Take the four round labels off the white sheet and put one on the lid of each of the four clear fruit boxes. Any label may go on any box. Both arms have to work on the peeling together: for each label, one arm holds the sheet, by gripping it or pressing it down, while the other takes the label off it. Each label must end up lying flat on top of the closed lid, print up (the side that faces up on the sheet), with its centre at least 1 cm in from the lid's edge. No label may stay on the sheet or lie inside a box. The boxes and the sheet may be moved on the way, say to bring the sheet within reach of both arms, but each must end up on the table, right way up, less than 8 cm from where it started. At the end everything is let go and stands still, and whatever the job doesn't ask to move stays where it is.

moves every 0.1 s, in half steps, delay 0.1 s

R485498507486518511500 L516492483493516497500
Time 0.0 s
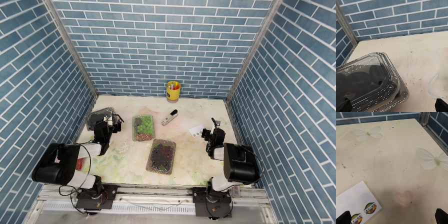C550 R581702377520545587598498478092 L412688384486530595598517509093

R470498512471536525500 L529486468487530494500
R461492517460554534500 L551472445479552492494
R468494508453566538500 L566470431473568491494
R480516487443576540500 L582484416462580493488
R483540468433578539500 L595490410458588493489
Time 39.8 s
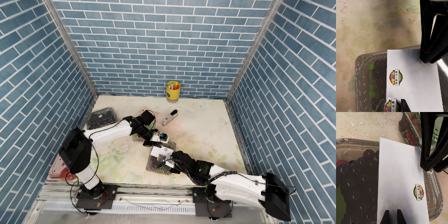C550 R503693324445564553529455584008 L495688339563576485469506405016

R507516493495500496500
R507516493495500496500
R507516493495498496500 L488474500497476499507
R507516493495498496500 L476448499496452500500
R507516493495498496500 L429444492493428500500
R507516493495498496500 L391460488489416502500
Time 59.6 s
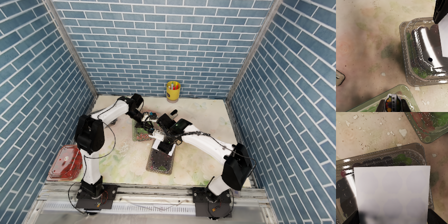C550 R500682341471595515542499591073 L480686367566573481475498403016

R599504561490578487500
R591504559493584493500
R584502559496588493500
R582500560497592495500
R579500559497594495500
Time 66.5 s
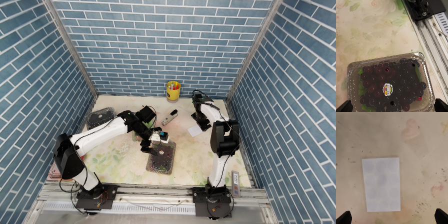C550 R561697382523597511545500410091 L494673330559578479468498405091

done
